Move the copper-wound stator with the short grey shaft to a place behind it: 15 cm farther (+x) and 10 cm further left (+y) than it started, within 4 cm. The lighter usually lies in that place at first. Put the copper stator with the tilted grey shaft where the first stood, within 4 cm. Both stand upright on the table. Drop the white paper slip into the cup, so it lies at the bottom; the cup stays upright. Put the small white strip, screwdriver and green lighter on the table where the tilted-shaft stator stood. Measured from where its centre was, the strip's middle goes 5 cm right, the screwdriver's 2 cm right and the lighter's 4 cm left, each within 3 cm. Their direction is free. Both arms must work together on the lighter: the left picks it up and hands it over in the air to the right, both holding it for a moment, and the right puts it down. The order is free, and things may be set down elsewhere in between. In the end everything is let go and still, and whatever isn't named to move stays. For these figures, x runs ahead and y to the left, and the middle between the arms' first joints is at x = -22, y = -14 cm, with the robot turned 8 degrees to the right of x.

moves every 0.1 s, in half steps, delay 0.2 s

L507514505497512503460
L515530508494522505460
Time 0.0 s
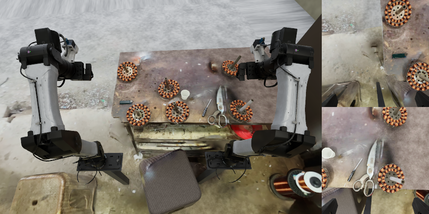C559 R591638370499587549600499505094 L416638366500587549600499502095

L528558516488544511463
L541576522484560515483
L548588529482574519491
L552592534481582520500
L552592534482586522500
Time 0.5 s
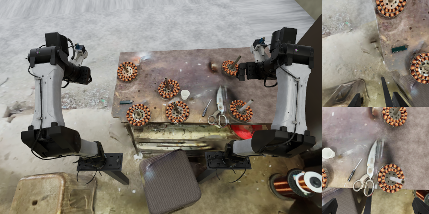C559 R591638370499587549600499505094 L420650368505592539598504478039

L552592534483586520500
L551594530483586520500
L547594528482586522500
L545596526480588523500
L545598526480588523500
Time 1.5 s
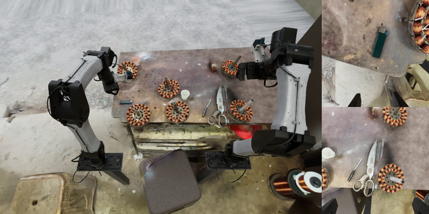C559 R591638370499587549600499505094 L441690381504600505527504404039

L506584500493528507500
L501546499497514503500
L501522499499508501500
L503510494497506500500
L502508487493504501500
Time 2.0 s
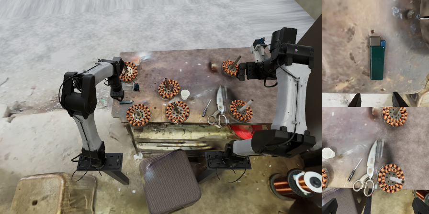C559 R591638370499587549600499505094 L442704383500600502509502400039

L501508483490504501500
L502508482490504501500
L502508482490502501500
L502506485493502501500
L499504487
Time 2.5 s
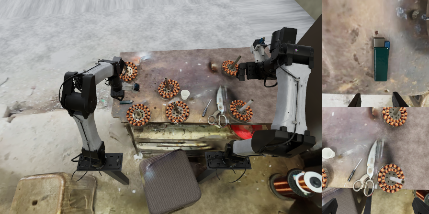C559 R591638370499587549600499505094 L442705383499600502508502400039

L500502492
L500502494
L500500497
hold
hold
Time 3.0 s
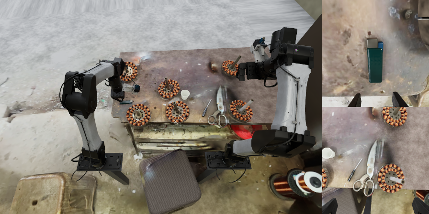C559 R591638370499587549600499505094 L443705382499600500507500400039

L500518500500496500500
L500532500500494500500
L500532503501494499500
L501532510504494499500
L502526517507494499500
L502526517507494499500
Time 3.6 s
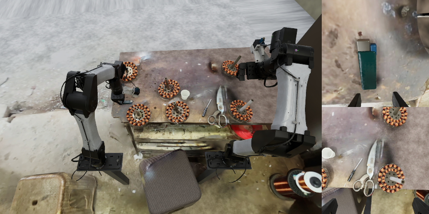C559 R591638370499587549600499505094 L442710380498600496508496400039

L501524516506494497500
L502520514506494497500
L502518514506494497500
L502518514506496497500
L501520513504496499500
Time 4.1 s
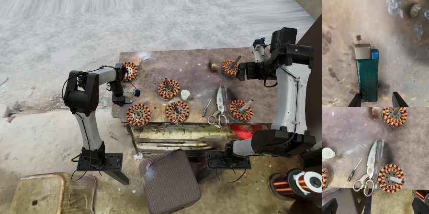C559 R591638370499587549600499505094 L442714380499600497509497400039

L501516513504496499500
L501510513504496499500
L501508513504496499500
L501508513504496499500
L501508513504496499500
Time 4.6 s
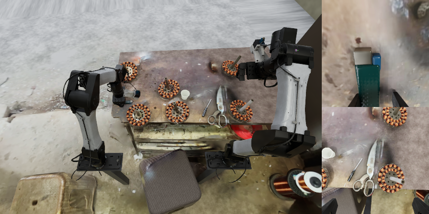C559 R591638370499587549600499505094 L442716380499600497509497400039

L501508513504496499500
L501508513504496499500
L501508513504496499500
L501508513504496499500
L501508513504496499500
L501508513504496499500
L501508513504496499500
L501506513504496499500
L501508510
L501506510
L501506510
L501506510
L501506510
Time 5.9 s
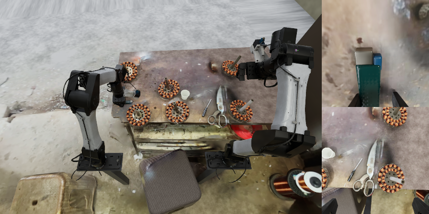C559 R591638370499587549600499505094 L442716380499600497510497401039

L501506510
L501506510
L501506510
L501506510
L501506510
L501506510504500499462
L501506510504500499462
L500506497499500499480
L500506494497500500480
L500506494497500500480
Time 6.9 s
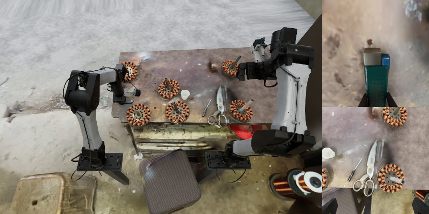C559 R591638370499587549600499505094 L442716382499600500510500401021

R486502499504496504460 L500484494
R472504501511490509460 L500464494
R453508502516484515470 L502434496502498496490
R436502504525478518490 L504406496505494493490
R442494507525478518495 L507400499506494492490
R431494511529474523500 L514388498517488482490
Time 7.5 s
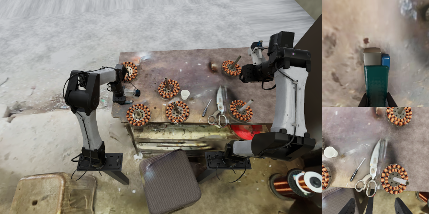C559 R587641369493585551599503510046 L442714381499600498511498401021

R421496514533470527500 L519388494521482476490
R406500512535464530500 L522398486524476467490
R399494513537460532500 L522408480525474462490
R399486516538458533500 L526424482525474459490
R400486517536458534500 L532428490529474458490
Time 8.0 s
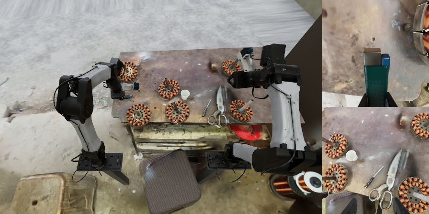C559 R574645369472575560595514528046 L445700380511599509521506403021

R400486515536458534500 L534430496532474455490
R400486512535456536500 L535430500534474454490
R400482509535456536500 L534430505537476451490
R400478509535454536500 L536430508535478449490
R401478506534454534500 L536428508537480448490
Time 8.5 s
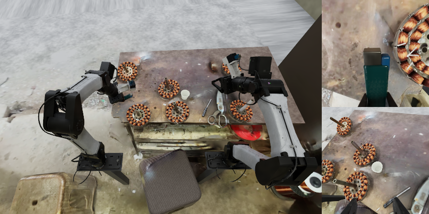C559 R557649370444558559581524553046 L449695374530592524539511409021

R402476505535452533500 L538424509535482447490
R404476503534452534500 L539422508537486445490
R405480502532450533500 L539420508536490444490
R406482501529450533500 L541418506536494444490
R408480499530448530500 L541414506537498442490
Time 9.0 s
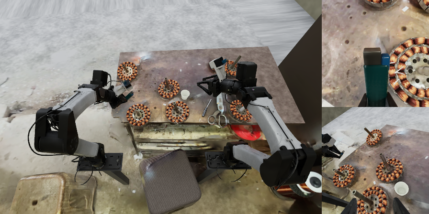C559 R540651371421538547559527576046 L454690371550577540554509416021

R410480495530448530500 L541410504537502442490
R410480492531448529500 L540406502537504442490
R411482488530448527500 L540402499537510442490
R413482487530446527500 L541400495538514444490
R417484486528446526500 L541398492540518445490
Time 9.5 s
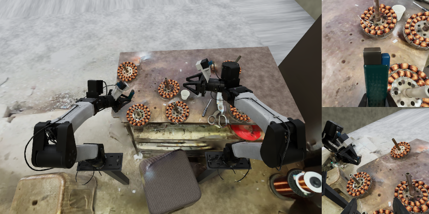C559 R523654373405521525529524593046 L460685369570552549558499419021

R419482484528446526500 L542396489538522447490
R416474484531446526500 L540394488539528451490
R413470484531444526500 L539394486539532454490
R409472480529450523500 L533404483536532465490
R409478474526456520500 L531410480534530472490
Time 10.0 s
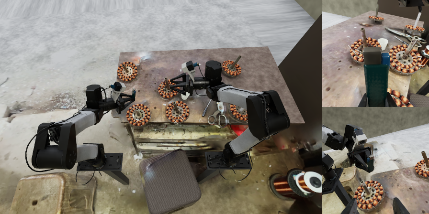C559 R506657372400508495496515599046 L467677367586523546549490413021

R412482471522462515500 L525414480534528478490
R415482471516474512500 L522428480529524482490
R416486473511482509500 L519440480526520487490
R422490473505490506500 L518444481525518491490
R440492484503496503500 L512450486522514494490
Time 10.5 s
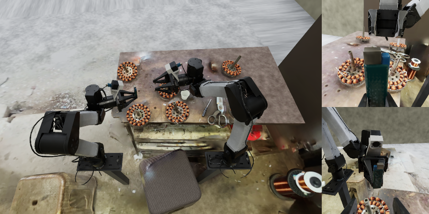C559 R489656367404501472472503596046 L471670365593506535535490407021

R448496493 L509460489519508497490
R453496496 L505464493517506498490
R453498496 L504466496517504498490
R458502495 L504468496516502499490
R463502498 L503470497516502499490
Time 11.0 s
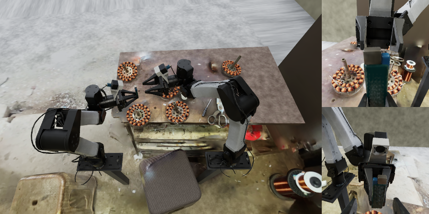C559 R478655363405501470470500595046 L472667363595503531531493405021

R469502501 L503474497513502499490
R472504501 L500478500511500501490
R473504500 L501484501507500499490
R473504497 L500488503
R473504497 L500494503
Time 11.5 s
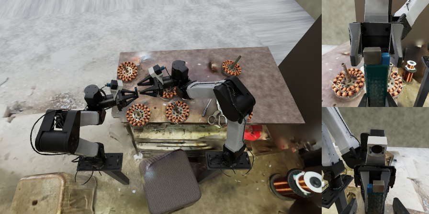C559 R474655363405500470470499595046 L473665362595501530530498405021

R480504499
R484504501
R489506502
R490504501
R490504501
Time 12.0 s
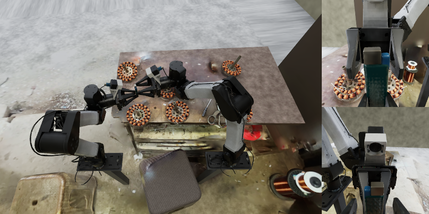C559 R472655362404500471471499596046 L473664363595500530530499405021

R490504501
R493504501
R494504500
hold
hold
hold
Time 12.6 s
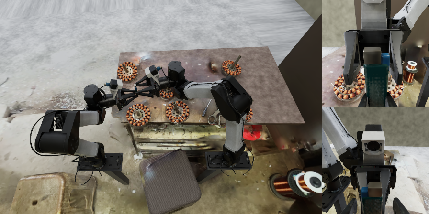C559 R470656362404501471471501596046 L473664363595500530530498405021

hold
hold
R500500500501500501460
R500500500501500501460
R500498500501500501475
R500498503501502501480
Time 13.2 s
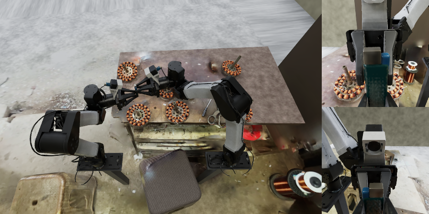C559 R470656362405501470470502595021 L473664363595500530530498405021

R500500503501502501480
R500500503501502501480
hold
hold
hold
hold
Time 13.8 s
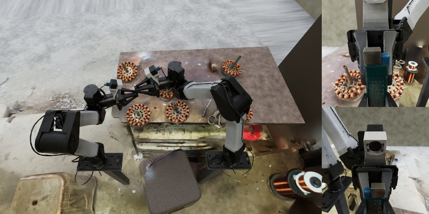C559 R470656362405501470470502595021 L473664363595500530530498405021

L501500499500502500524
L501500499500502500524
L501502499500502500521
R503502497
R503504494
R505504493497494497490
